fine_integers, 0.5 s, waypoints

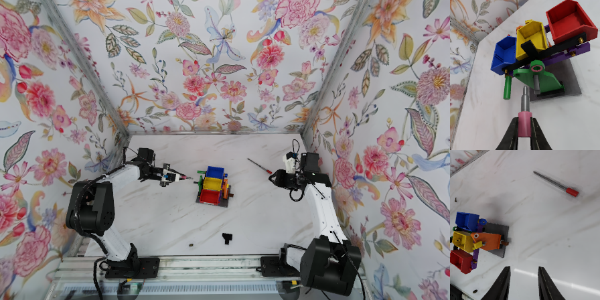R 300 -277 189, 50 43 -75, 0 -86 -50, 31. L 349 139 133, 14 -87 -48, -83 16 -53, 14. Camera -120 -61 901, 64 0 -77, -1 -100 0
30009,-27696,18862,-25356,1857,-6846,3107,34916,13852,13282,12435,-20738,13312,1413

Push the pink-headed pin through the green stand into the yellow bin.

30010,-27749,18874,-25407,1932,-6768,3110,33502,12831,12250,12184,-20067,13186,0
